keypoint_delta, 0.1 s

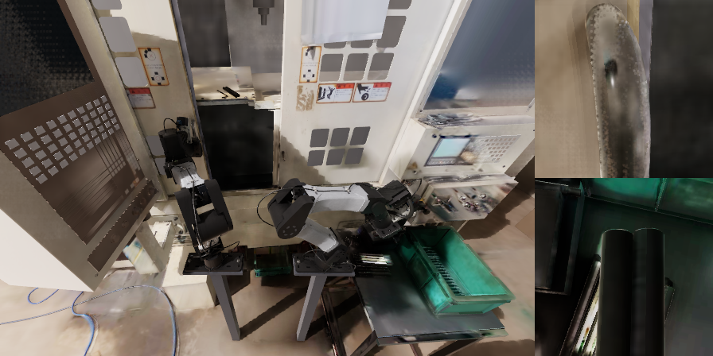R 420 610 466, 56 81 14, 23 1 -97, 23. L -289 403 755, 7 9 99, 100 0 -7, 12. Camera 869, 0 62 78, 100 0 0

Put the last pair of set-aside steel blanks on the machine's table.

R478442531518484493510484539 L485499497459501504482502498
